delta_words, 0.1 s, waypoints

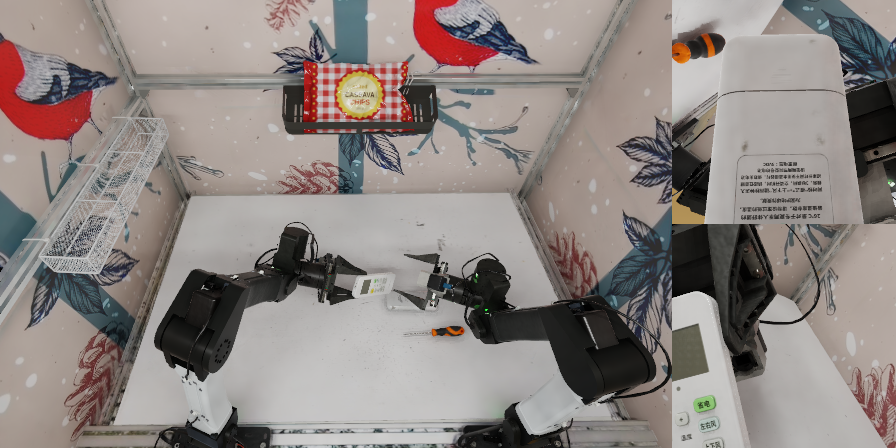R 159 715 448, -92 4 38, 30 -54 79, 82. L 55 740 435, 97 22 -8, 22 -79 57, 54. Camera 885, 0 77 64, 100 0 0

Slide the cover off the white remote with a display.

R right 4 down 18 near 4 tipnear 4 cw 1 tipright 1 open 1 L right 2 up 5 away 3 tipaway 1 close 12
